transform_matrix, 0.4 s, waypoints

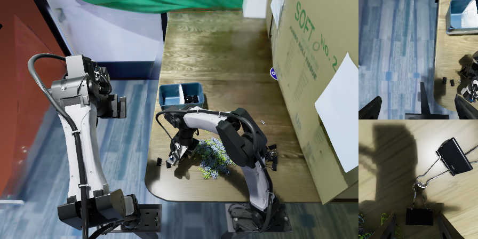R 264 38 16, -13 6 -99, 51 86 -2, 52. L 267 280 321, 48 3 -88, 3 -100 -2, 92. Camera -149 42 866, 57 2 -82, 0 -100 -2
right matrix: -0.850 0.509 -0.133 0.264 0.506 0.861 0.060 0.038 0.145 -0.016 -0.989 0.016; gripper: 0.052
left matrix: 0.878 0.032 0.477 0.267 0.020 -0.999 0.029 0.280 0.477 -0.016 -0.879 0.321; gripper: 0.092

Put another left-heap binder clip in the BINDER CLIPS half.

right matrix: -0.849 0.510 -0.137 0.263 0.507 0.860 0.057 0.037 0.147 -0.021 -0.989 0.015; gripper: 0.049
left matrix: 0.878 0.031 0.478 0.267 0.020 -0.999 0.028 0.280 0.479 -0.015 -0.878 0.321
